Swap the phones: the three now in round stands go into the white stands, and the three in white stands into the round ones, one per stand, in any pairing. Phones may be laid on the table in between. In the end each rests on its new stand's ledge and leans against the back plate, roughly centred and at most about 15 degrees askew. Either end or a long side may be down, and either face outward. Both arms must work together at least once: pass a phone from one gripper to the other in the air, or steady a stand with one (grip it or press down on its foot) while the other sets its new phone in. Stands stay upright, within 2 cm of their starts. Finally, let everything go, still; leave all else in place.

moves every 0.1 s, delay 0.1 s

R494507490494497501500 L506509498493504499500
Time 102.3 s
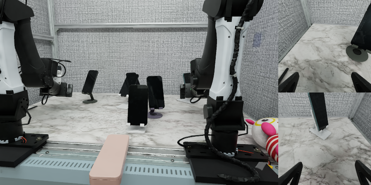C513 R568548451526540588596492475098 L400549467486539591599508512098

R488514481488494502500 L512519496485508499500
R481503472489492502500 L517511503484510498500
R476492467491490502500 L519495513487512498500
R477490471493491502500 L516485516492510498500
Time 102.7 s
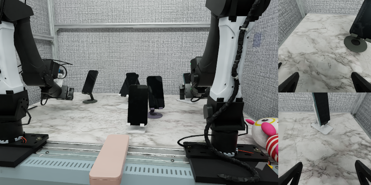C513 R564547445521546586598492481098 L403554467493553585600507504098

R477491472493491502500 L517482515492511499500
R476495469491491502500 L518484513490512499500
R473492466491490502500 L520481515489514499500
R481495474493493501500 L516483512492511500500
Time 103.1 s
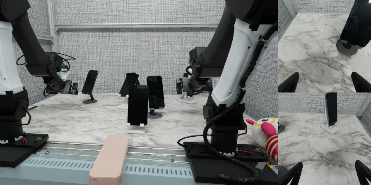C513 R556539438511547587599493491098 L408549472503559581600505493098

R480493480494493501500 L515484509492511500500
R477489485495493502500 L516487507490511501500
R470475487499492502500 L518482511490512500500
R476470492502494503500 L516484511492511500500
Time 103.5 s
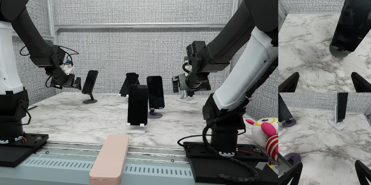C513 R548536432502551586600494501098 L412543476510564576599503484098

R474472494502494503500 L516488510491511501500
R473479494500495502500 L517490508489512501500
R465477494499493502500 L519484512490513501500
R474477496501495502500 L516484510492511501500
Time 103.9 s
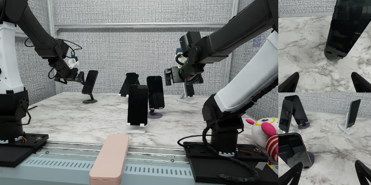C513 R537530430491551586599496512098 L417538481517570569597501475098

R474479498500496503500 L518482511492512501500
R472486499499497502500 L519483511491513502500
R468487499498496502500 L520481513491514502500
R474487500499497502500 L519481511492513502500
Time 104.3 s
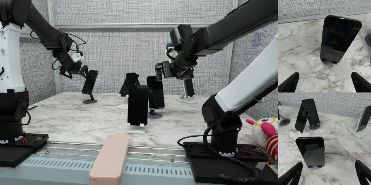C513 R525526429482552583597498522098 L422530488524574563593501464098

R482488501500499502500 L517486506492512502500
R486489501501500502500 L515490503493511502500
R489491501501500501500 L512493501494509501500
R494490502 L510494501495507501500
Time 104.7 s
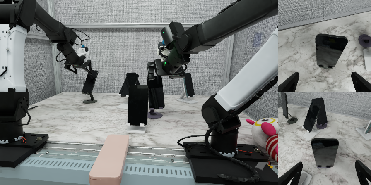C513 R520525428479553582597498526098 L425526490528577558590500457098

R499489503502502501500 L509493502497506501500
R500489503502502502500 L508493504498505501500
R500490503502502502500 L508492504499505500500
R500490503502502502500 L507492505499505500500
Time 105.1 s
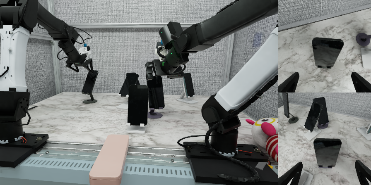C513 R519525428479554582597499526098 L427525492529578555589500454098

R500490503502502501500 L508491506500505500500
R500491503 L507493504500504500500
R500494502 L506495502500503500500
L505497500
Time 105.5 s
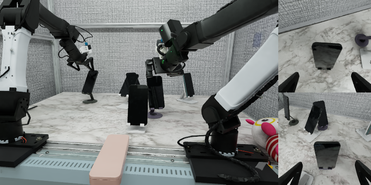C513 R519522429480552583597499524098 L427524493530579554588500453098

L504496501
L504496502
L504496502
L504496502
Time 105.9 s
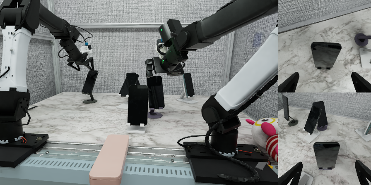C513 R519523429480552583597499524098 L428523493530579554588500452098

L503498500
hold
hold
hold
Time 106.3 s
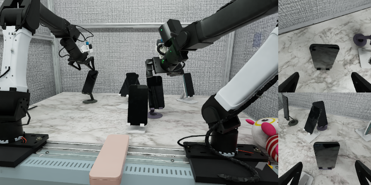C513 R519523429480552583597499524098 L429523493531579554587499451098

hold
R495501512504500503500 L505505514503500500500
R489501525508499505500 L511511526505499500500
R490500524508499505500 L510510526506499500500
R493509521505499503500 L510513524504499500500
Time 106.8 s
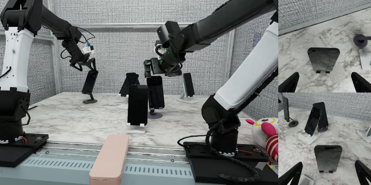C513 R517524434480550584597500524098 L432527497532578553586500449098

R498515516502500501500 L506509522504498500500
R500524514499500499500 L505508522504498500500
R501523509 L504506518503497500500
R502516505499499499500 L502503513503497500500
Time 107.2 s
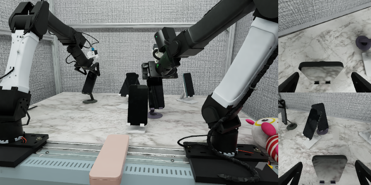C513 R516528439481550584598500522098 L435532501533578553585499448098

R501511504 L500499511503497500500
R502509502 L498496510504497500500
R502509501 L498496509503497500500
R502508500500499499495 L498497508503497500500
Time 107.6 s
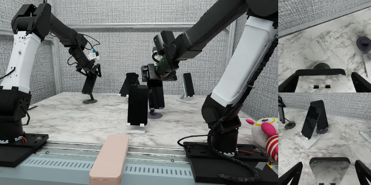C513 R516529440480550584598501522098 L435532502533578553585500447098

R503508499500499499495 L497498507503497500500
R503509499499499499494 L497498506502497501493
R503508499 L498498506502497501493
R502508499499499499495 L498499505502497500493
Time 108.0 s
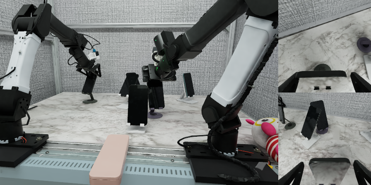C513 R516530440480550584597501522090 L435532503532578554586501448091

R501506499 L499499504
R500503500500499499486 L499499503501498500486
R500500500501500500486 L499501500500499500486
R500500500500500500486 L499501499499500500486
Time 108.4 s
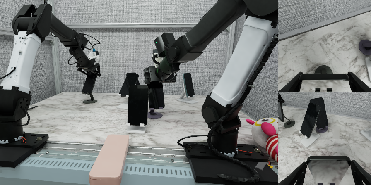C513 R516531440480550584597500523074 L435532505531577556587502450075

R500500500500500500486 L500501499499500500486
R500499500500500500486 L501501498499501500486
R500499500500500500493 L501501499499501500493
R500499500500500500493 L501501499499501500493
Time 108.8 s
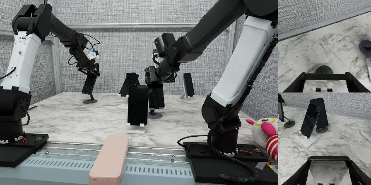C513 R516531440480550584597500523073 L435531505531576557587502450073

R500498500500500500493 L501500499499501500493
R500495501 L501497500500501500490
R500492501501500500490 L502494500
R500489501502500500490 L502491501501500499490
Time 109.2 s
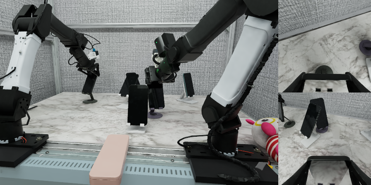C513 R516531440480550584597500523073 L435532505531577556587501450073

R500485502 L503487502502500498490
R500482502503500501490 L503484503503501498490
R500480502504500501490 L504481504504501498490
R500480503504500501490 L504482504504501498490
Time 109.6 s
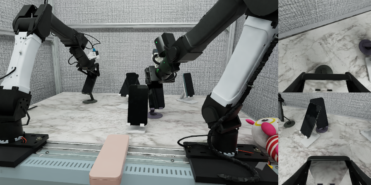C513 R516531440480551584597499523073 L435531505531577555587501450073

R499480504504500502490 L504484504504501498490
R498480504504500502490 L503486503504501498490
R498480504504500502490 L503487503504501498490
R498480504505500502490 L503487503504501498490
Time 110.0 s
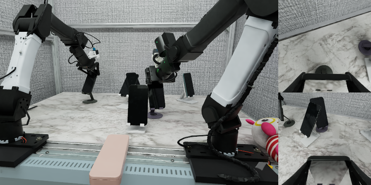C513 R517531439480551583597499524073 L435530505531577556587501450073

R498480504505500502490 L503487503504501498490
R498480504505501502490 L503487503504500498490
R498483504504501502490 L502487504504500499490
R499489503503501502490 L502488504504500499490
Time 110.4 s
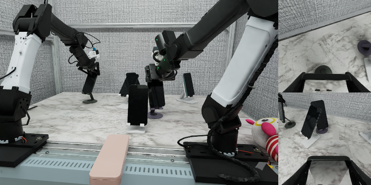C513 R516527440479549585597500524073 L435530505532577555587500450073

R500497501 L501488504504500499490
L501491502503500499490
L500493501
L500493500
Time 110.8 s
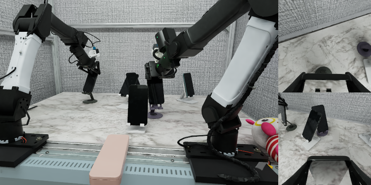C513 R516526440480548585597500523073 L436529505532576557587500450073

L500494500
L500494500
L500495500
L500495499
L499496499
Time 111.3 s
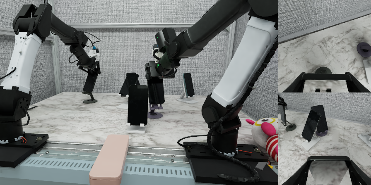C513 R516526441480548586597499523073 L436528506533575557587501450073

L499498499
hold
L499503499
L499504499
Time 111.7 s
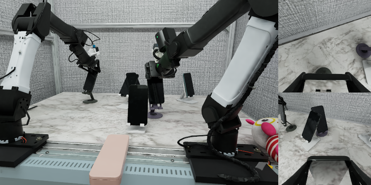C513 R516526441480547586597500523073 L436526506533574558587501450073

R501502499 L499504499
R501503499 L499504499
R501503499 L499504499
R500503499 L500504499
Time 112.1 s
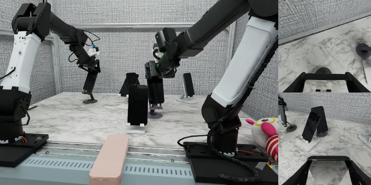C513 R516526441480547586597500523073 L436526506533574558587501450073

R500503499 L499504499
R501499498 L500499500
R502495498500500498490 L501494500500500499490
R502492493499499498490 L500487500501500499490
R502489489498498498490 L500480500503499498490
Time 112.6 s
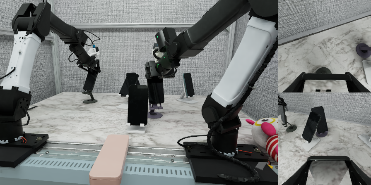C513 R517525440480547586597500523073 L436526506533574558586501450073

R503490485494496497490 L498474497504497498490
R503492482491494496490 L497470494504496498490
R507496483486492495490 L500473486503493499490
R512499483483491494490 L504481479502491500490
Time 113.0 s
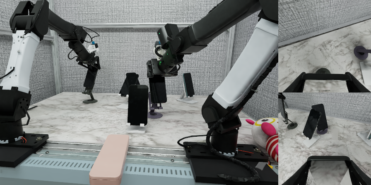C513 R518524436478552582597500526073 L436518505533571563588501452073

R520503487481493493490 L510494468499490501490
R522507488479493493490 L515504462497490501490
R519509489481493494490 L513507467498490501490
R517512490481493494490 L511506469499489501490
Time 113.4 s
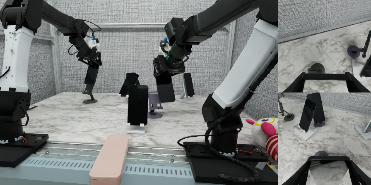C513 R527523434481565574597499525073 L442516492530572563590500457073

R516516491480492493490 L510504470500489501490
R517516492480493493490 L511504468500488502490
R518515493480493494490 L512503466500489502490
R518515493480493494490 L512504465500488502490
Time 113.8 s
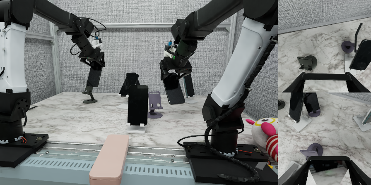C513 R534528434484577562596498527073 L448516480526573563592500462073

R517515493479493495490 L510506465500488502490
R516517493479493495490 L509508465500488502490
R515518492479493495490 L509509465500489502490
R515519491478493495490 L508510465499489503490
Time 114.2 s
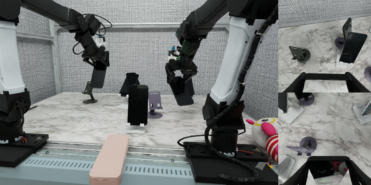C513 R541532436488587548596497528073 L455516467524572565594499466073

R509514489483494496490 L502510477499491503490
R509514489482494497490 L501511477499491504490
R511515489481495496490 L502513473499491505490
R515518492478495495490 L505514466499491506490
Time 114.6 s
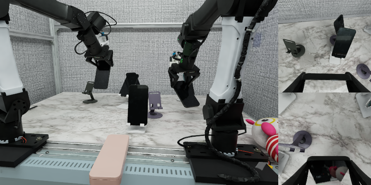C513 R546537437492593535595497531073 L461515456523571566595498469073

R518524493475495494490 L509513461499492505490
R519527492473495493490 L507512462499491505490
R515522489476496494490 L498513474499490506490
R515523489475496494490 L495513480500491506490
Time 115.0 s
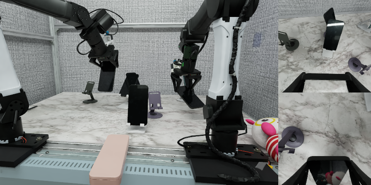C513 R550544441497598521594496533073 L469515445524571566595497469073

R514522487475496494490 L493514485500491507490
R513520488476496495490 L492513488500492507490
R512520485477496496490 L491512493500494507490
R510517482478496496490 L488511499501494508490
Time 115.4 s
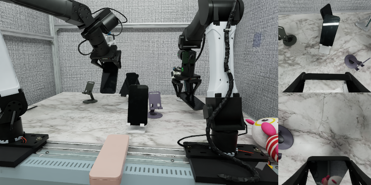C513 R554550444502600509594495535073 L471516440523571566596496471073

R508514482479497497490 L486510502501494508490
R507512481480497497490 L486510502501495508490
R505509478482497498490 L487511501500496508490
R505507477483497499490 L488511501500496508490
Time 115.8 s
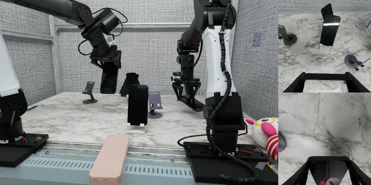C513 R555554447504600502593495536073 L470516440521571567596497473073

R504507478483498499490 L489510501500496507490
R504508480483498499490 L492509501500497506490
R504509480483498499490 L496507501500498504490
R504508478483498499490 L499506500
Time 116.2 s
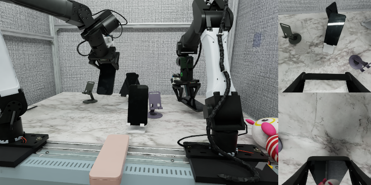C513 R556556448506600499593495537073 L467517440516571568597502476073

R503505476484498500490 L501505500
R502503475485498500490 L501504500
R502501474485498501490 L501502501
R502501474486498501490
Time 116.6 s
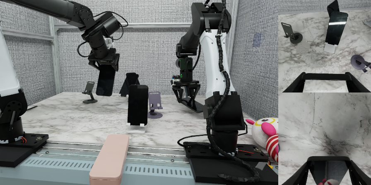C513 R556557448506600498593495537073 L467518440514572568597503477073

R502501474486498501490
R502502474486498501490
R501502476486499501490
R500501477488499500490
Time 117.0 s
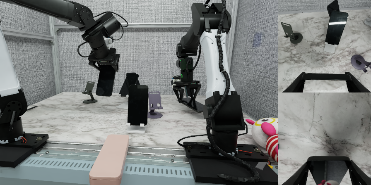C513 R557557447506600494592496538073 L467518440514572568597503477073

R499500480490499500490
R499498482492500500490
R499498486494500500490
R499499491496500500490
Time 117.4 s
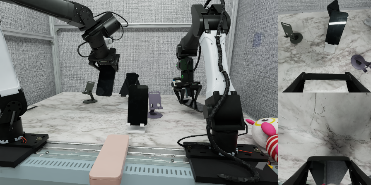C513 R557557443506599487592500539073 L467518440514572568597503477073

R499499495
R499500498
hold
hold
